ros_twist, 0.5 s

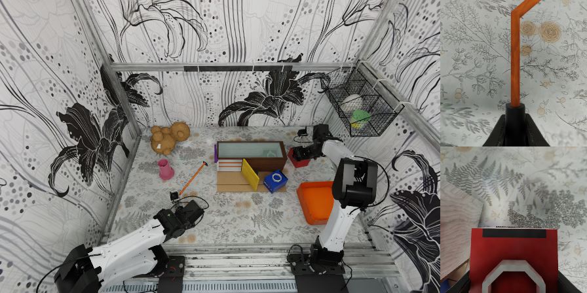R 472 -349 90, 45 12 -89, 22 -97 -2, 68. L 162 224 64, 46 8 -88, 27 -96 5, 17. Camera -146 69 908, 64 -1 -77, -2 -100 0

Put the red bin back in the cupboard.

right_twist: {linear: {x: -0.101, y: 0.016, z: 0.042}, angular: {x: 0.00, y: 0.01, z: -0.09}}
right_gripper: {position: 0.058}
left_twist: {linear: {x: 0.000, y: 0.000, z: 0.000}, angular: {x: 0.00, y: 0.00, z: 0.00}}
left_gripper: {position: 0.000}
